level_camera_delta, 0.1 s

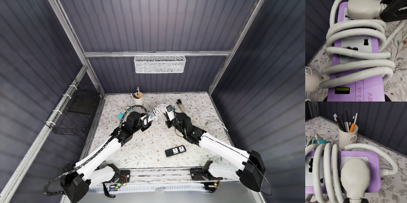R 86 649 412, -49 35 80, 82 -11 56, 12. L -30 661 388, 53 49 69, 56 42 -72, 49. Camera 912, 0 78 63, 100 1 0

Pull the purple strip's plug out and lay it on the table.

R503471493508500507488 L494509502498497503461
